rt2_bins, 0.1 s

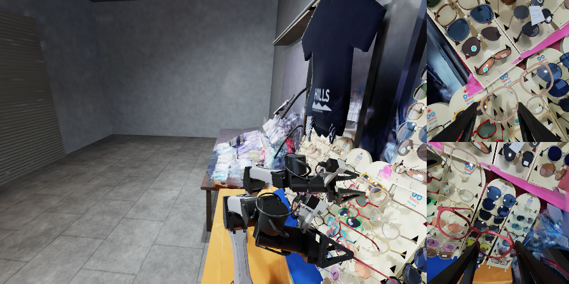R 211 -369 473, 99 -4 -10, 0 -90 44, 60. L 339 -163 539, 96 -22 18, -12 -88 -46, 64. Camera -38 -795 860, -12 95 -30, 99 12 0

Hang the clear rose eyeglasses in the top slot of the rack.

0 128 128 128 128 128 128 104 129 128 127 128 128 128 93
